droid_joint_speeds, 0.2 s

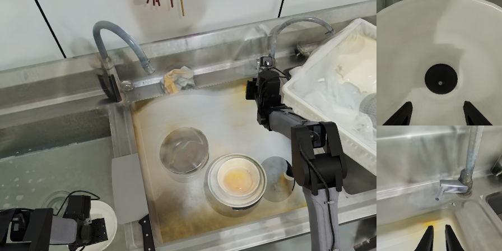R joints -4 142 99 20 10 4, 663 -390 132, 88 -25 -40, -27 -96 0, 17. L joints -11 126 48 2 -4 -15, 334 260 -61, 24 3 -97, 6 -100 -1, 68. Camera 6 -5 988, 53 -10 -84, -23 -97 -2

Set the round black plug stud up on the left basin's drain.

[-0.01, 0.34, 0.33, 0.12, 0.04, -0.03, 0.97, 0.00, 0.41, 0.07, 0.28, 0.00, 0.00, 0.26]
